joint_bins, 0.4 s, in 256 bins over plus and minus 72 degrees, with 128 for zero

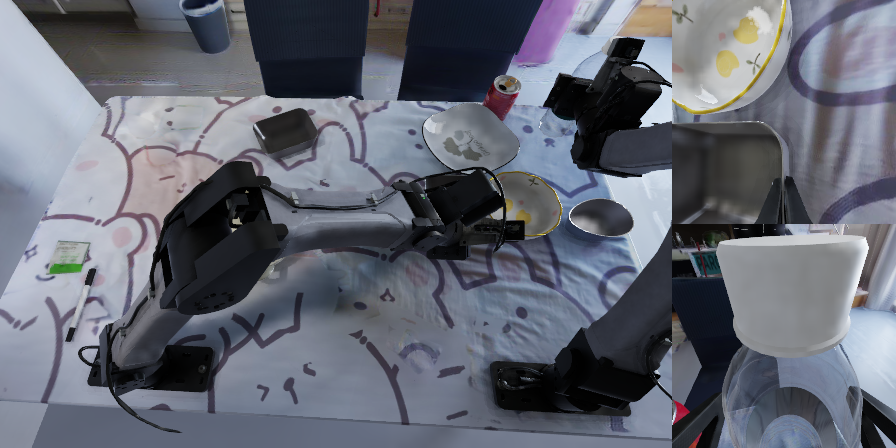R joints -12 120 64 45 2 0, 563 -460 132, 95 -25 -20, -26 -97 0, 92. L joints -66 133 102 -22 -5 32, 257 -197 40, 34 -50 -80, -92 0 -39, 3. Camera -32 5 617, 46 5 -89, 5 -100 -3

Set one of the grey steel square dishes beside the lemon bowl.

128 128 128 128 128 128 231 128 128 128 128 128 128 94
